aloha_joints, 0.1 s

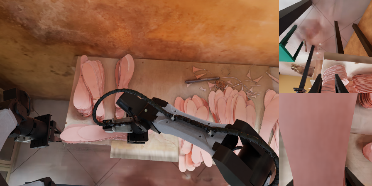R joints 55 122 85 -39 -13 -39, 225 78 15, -6 32 -95, 99 10 -3, 61. L joints 21 84 42 -55 20 -75, 192 324 37, 1 -36 -93, 99 12 -4, 24. Camera 47 37 815, 38 2 -92, 5 -100 0
[0.373, 1.469, 0.735, -0.968, 0.348, -1.306, 0.26, 0.959, 2.134, 1.481, -0.687, -0.235, -0.680, 0.66]

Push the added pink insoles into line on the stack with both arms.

[0.367, 1.445, 0.730, -0.951, 0.350, -1.312, 0.26, 0.957, 2.103, 1.480, -0.681, -0.248, -0.691, 0.31]
